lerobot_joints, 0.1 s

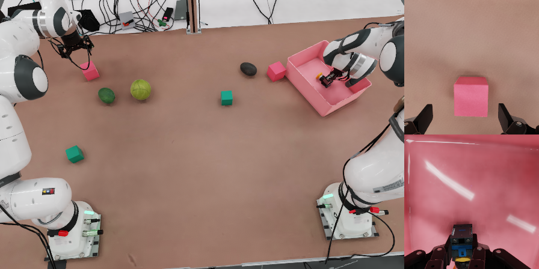R joints -4 24 -5 -129 25 159 117, 563 -615 35, 14 10 -98, -53 85 1, 29. L joints 2 44 -3 -76 6 120 -26, 738 556 116, 0 5 -100, 42 -91 -4, 88. Camera -216 18 1115, 45 -1 -89, -7 -100 -2
{"right_j1.pos": -3.6, "right_j2.pos": 24.2, "right_j3.pos": -5.5, "right_j4.pos": -129.1, "right_j5.pos": 25.3, "right_j6.pos": 159.0, "right_j7.pos": 117.1, "right_grip.pos": 32, "left_j1.pos": 2.5, "left_j2.pos": 44.4, "left_j3.pos": -3.1, "left_j4.pos": -76.3, "left_j5.pos": 5.7, "left_j6.pos": 120.0, "left_j7.pos": -26.4, "left_grip.pos": 100}

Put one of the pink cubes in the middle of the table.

{"right_j1.pos": -3.5, "right_j2.pos": 24.2, "right_j3.pos": -5.5, "right_j4.pos": -129.1, "right_j5.pos": 25.3, "right_j6.pos": 159.0, "right_j7.pos": 117.1, "right_grip.pos": 0, "left_j1.pos": 3.4, "left_j2.pos": 43.9, "left_j3.pos": -4.0, "left_j4.pos": -76.5, "left_j5.pos": 2.8, "left_j6.pos": 119.7, "left_j7.pos": -23.7, "left_grip.pos": 100}
